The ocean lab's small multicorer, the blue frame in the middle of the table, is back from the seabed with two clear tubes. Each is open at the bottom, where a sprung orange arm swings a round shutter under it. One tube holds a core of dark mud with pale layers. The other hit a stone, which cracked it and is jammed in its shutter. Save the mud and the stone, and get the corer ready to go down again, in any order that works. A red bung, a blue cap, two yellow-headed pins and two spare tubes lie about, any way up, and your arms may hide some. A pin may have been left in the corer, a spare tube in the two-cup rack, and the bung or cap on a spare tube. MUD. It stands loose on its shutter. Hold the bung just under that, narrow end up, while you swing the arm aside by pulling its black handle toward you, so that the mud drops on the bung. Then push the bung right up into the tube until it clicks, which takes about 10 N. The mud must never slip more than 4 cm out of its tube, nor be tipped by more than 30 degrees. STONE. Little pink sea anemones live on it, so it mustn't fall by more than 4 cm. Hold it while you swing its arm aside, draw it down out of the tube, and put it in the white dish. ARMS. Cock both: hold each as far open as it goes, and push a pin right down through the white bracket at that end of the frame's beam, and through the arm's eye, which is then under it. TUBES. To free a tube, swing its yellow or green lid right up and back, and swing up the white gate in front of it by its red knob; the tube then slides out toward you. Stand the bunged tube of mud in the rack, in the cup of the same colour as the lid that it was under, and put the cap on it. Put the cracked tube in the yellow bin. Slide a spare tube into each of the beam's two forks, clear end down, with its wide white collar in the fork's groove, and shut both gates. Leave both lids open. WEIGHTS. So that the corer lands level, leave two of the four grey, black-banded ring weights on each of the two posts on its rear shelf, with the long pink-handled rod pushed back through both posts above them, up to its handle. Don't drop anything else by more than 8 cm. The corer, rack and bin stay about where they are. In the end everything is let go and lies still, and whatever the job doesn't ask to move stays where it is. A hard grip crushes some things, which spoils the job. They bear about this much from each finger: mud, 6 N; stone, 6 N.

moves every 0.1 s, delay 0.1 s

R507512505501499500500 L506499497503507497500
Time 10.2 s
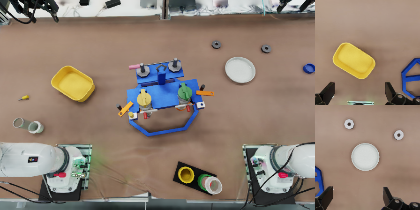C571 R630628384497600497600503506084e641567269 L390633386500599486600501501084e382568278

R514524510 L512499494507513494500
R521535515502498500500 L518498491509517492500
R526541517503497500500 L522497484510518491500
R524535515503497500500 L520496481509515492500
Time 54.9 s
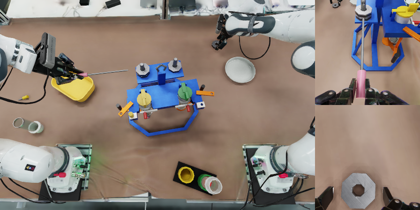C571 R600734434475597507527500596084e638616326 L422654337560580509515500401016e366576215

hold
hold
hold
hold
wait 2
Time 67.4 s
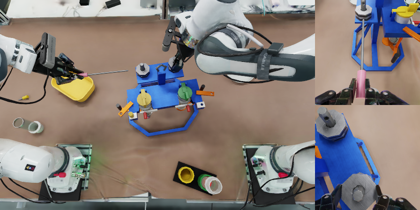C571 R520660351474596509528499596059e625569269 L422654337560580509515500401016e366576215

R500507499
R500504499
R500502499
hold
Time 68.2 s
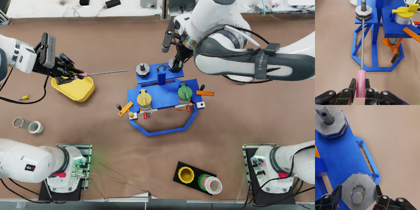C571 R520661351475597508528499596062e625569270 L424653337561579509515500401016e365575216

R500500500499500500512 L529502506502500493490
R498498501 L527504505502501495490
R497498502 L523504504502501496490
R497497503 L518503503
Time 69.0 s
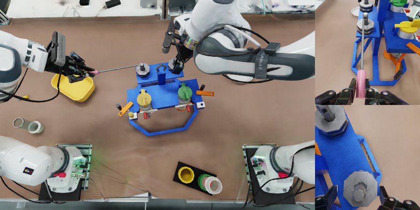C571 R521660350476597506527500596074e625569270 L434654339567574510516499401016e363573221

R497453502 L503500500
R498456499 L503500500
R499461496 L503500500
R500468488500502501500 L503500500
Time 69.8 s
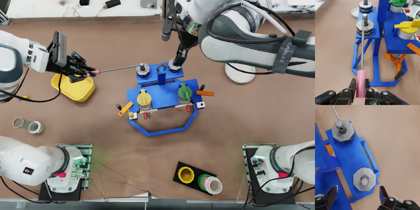C571 R522642346480598507528499596074e627568264 L435654339567574511515500401016e364573221

R503496449498503497500 L498502500
R504498459499503499500 L496502501
R505498458500503498500 L495502501
R506499457500504498500 L494501501
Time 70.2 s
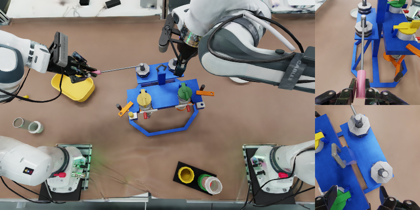C571 R522642334485599506530499595074e628567258 L436654339567573510515500401016e364573221

R506499455500504498500 L494501501
R505499451501504497500 L494501501
R505498449501505496500 L494501501
R505498447502505496500 L494501501
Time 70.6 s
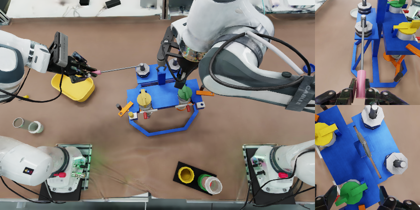C571 R523642321491599506533497594074e629566252 L436654339567573510515500401016e364573221

R504498461502504498500 L495501501
R503499462503504497500 L497501500
R503499462504505496500
R502500456505506495500
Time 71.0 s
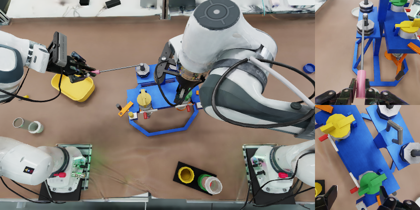C571 R523641308497600507537494593074e631566246 L435654340567574511516501401016e365573220

R501499465505504497500
R499499463506505497476
R499499463508506496476
R497500458509507495476
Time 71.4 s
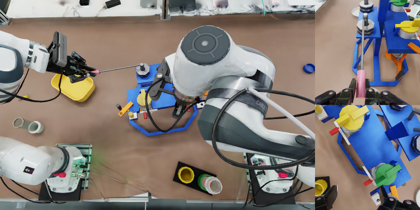C571 R523642296503599512541488590058e631566243 L435654340567574511516501401016e365573220

R497499466507505497492
R492497465508506497500
R489497466510507497500
R487497466510507498500 Le506499500
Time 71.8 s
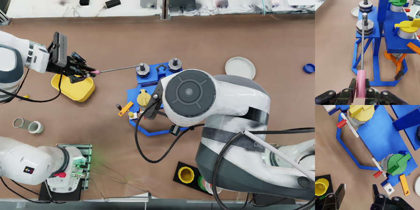C571 R523642286511597521547476585050e630566241 L435654339567574511516500401016e366573220

R480501463512508499500 Le506499500
R475503463513510499500
R471507466515511501500
R466510467514511502500
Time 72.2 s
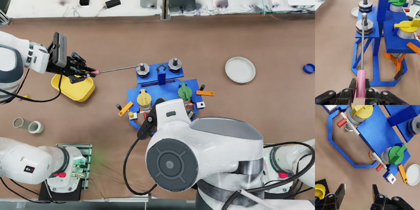C571 R520641276517590540554458573050e625567244 L435654339567574511516500401016e367573220

R463515472513511505500
R462519475513511506500
R462525479513511507500
R464527481513510508500
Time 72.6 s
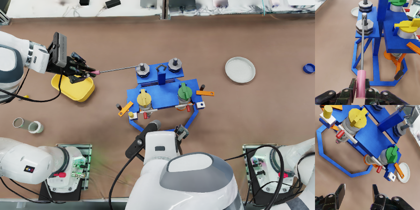C571 R512643271518580557565447554050e614571256 L435654339567574511516500401016e367573220

R466529486514509509500
R469528490516509510500
R471527494517508511500
R473528496517508512500
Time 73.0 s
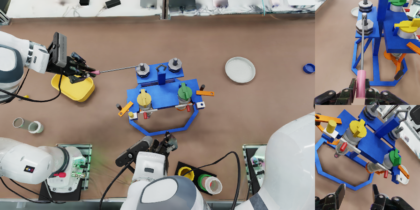C571 R504650271517569571576445535050e600578261 L435654339567574511516500401016e367573220

R474531499516507513500
R476534501516506514500
R477537504516506514500
R479540505517505514500
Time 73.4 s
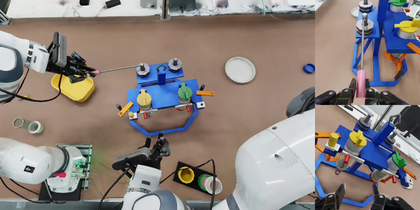C571 R497659274513552584587453515050e590585259 L435654339567574511516500401016e367573220

R480543507517504515500
R481546508516503515500
R483549509516503515500
R486550511516502515500 Le505499499
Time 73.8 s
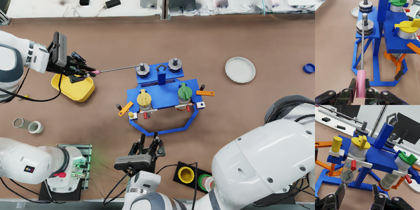C571 R492668278510538592594466504050e582592258 L435654339567574511516500401016e367573220

R490539506510501510500 Le506499499
R491540506509500510500
R492540507510500511500
R493532505508500508500
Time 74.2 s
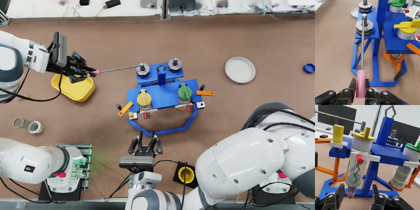C571 R490679283507525597598480498050e576599257 L435654339567574510515500401016e368573220

R495537505508499507500
R495540505508499508500
R495541506508499508500
R496542506507499507500
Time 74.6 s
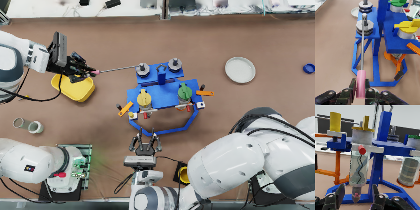C571 R488687287505514599599490497050e572606256 L435654339567574511516500401016e368573220

R497540506506499506500
R498537505505499505500
R498531505504499504500
R499526506502499502500
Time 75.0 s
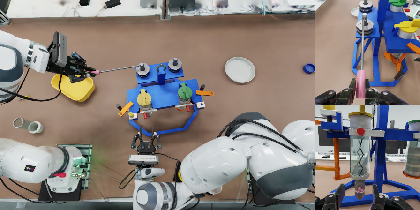C571 R488696290503506600600499497050e568613255 L435654339567574511516500401016e368573220

R499520503
R499515504500500499500
R499513504
R500513503
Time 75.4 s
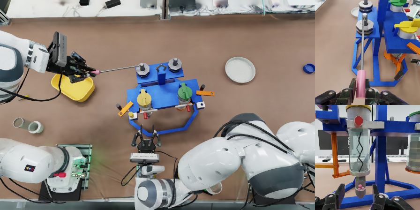C571 R488698293503504600600501497050e567616255 L435654339567574511516500401016e368573220

R500513504
R500514504498499498500
R500514505497499498500
R500515505497499498500
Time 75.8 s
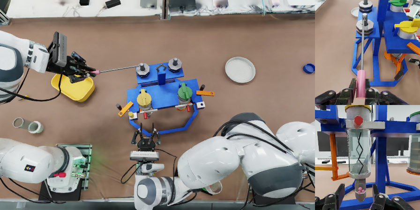C571 R488698295504502600600502496050e567616255 L435654339567574511516500401016e368573220

R500515503496499498500
R500516502496498498500 Le505499500
R500516500496498497500 Le505499500
R500516499496498497500
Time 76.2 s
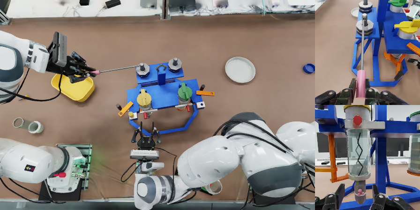C571 R488698296504502600600502496050e567616255 L435654339567574511515500401016e369573219

R500516499496498497500
R500516499496498497500
R501516499496498497500
R501516499496498497500
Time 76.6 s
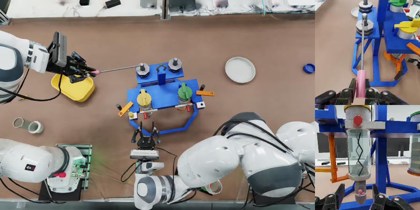C571 R488698296504501600600502496050e567616256 L435654339567574511516500401016e369573219

R501516499496498497500
R501516499496498497500
R501516499496498497500
R502514500496499497500
R502509500497499498500
R502504500
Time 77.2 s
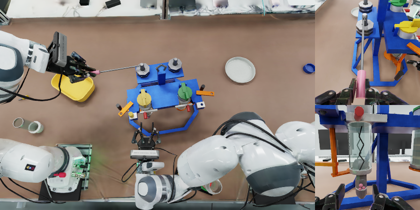C571 R487701296502504600600501498050e567617256 L435654339567574511516500401016e370573219

R502501499
R502500499
R502500499
R502500499
R502500499
R502500499
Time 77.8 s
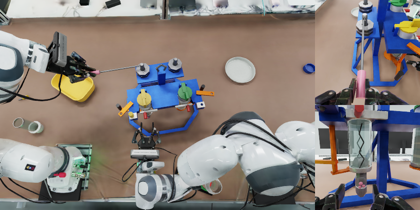C571 R487702296502505600600501498050e566617256 L435654339567574511516500401016e370573219

R502499499
R502498499
R501498499
R501498500
R501497500
R501497500
R501498508 L498500500500501501490
R501498516 L497500499500502502490
R501499524 L497500499
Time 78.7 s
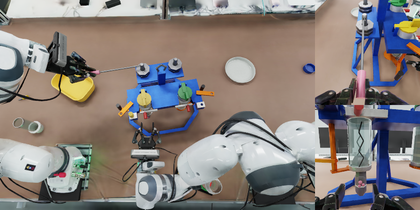C571 R488703297502506600600500498050e567616257 L435654339567574510515500401016e370573219

R500498529 L497501500
R499496529 L496502500
R498495525 L496502500
R498494519 L496502500
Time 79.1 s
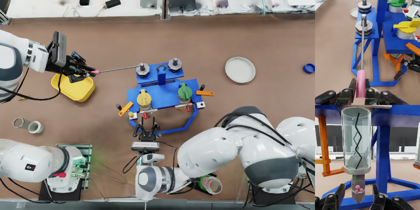C571 R489704305504507600600500496050e567616260 L435654339567574510514500401016e370573219

R498494515 L497502500
R498494512 L497502500
R497494511 L497503499
R497494508 L497503499
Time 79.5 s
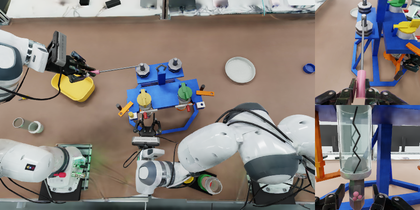C571 R489704309504507600600500496050e568615262 L435653339567574510514500401016e370573219

R497494509 L497502499
R497494509 L496502499
R497494510 L496502500
R497494508 L496502500
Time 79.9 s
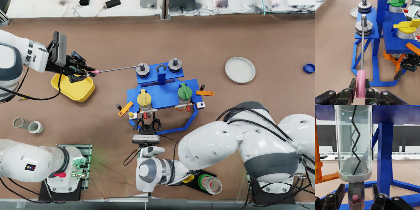C571 R489704311504507600600500496050e568615263 L435653339567574510514500401016e370573219

R497494505 L496502500
R497493503 L497502499
R497493502 L497503499
R498494501 L497503499
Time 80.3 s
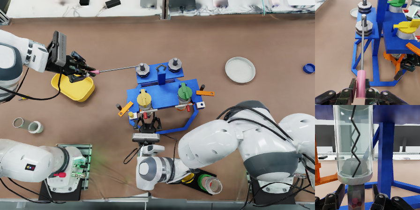C571 R489704313503507600600501497050e568615264 L435653339567574510514500401016e370573219

R498495501 L497503499
R498495501 L497502499
R498496501 L497502499
R498497500 L497502499
